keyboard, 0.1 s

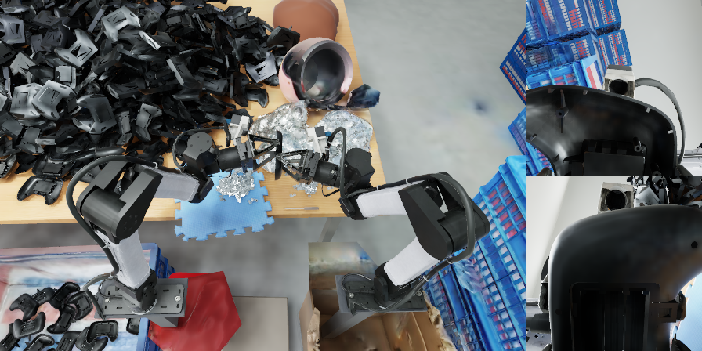R 55 666 482, -96 -6 28, 5 93 36, 65. L 34 656 510, 97 -8 23, -2 -96 -27, 68. Camera 886, 1 84 55, 100 -1 0

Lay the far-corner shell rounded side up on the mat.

R> w1 x41 L> a1 w1 z16
